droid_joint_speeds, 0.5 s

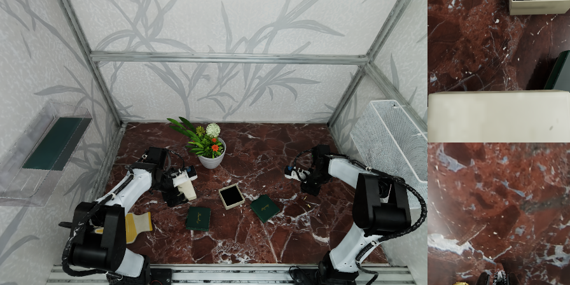R joints -5 103 62 -41 -4 -65, 337 -321 29, 14 6 -99, 87 -49 9, 16. L joints -7 86 54 -42 27 57, 289 190 96, 18 -48 -86, -93 -37 1, 87. Camera -114 75 885, 63 -1 -77, 0 -100 1

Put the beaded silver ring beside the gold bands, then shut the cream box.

[0.10, -0.16, 0.13, -0.31, 0.02, 0.28, 0.85, 0.00, 0.00, 0.00, 0.00, 0.00, 0.00, 0.10]
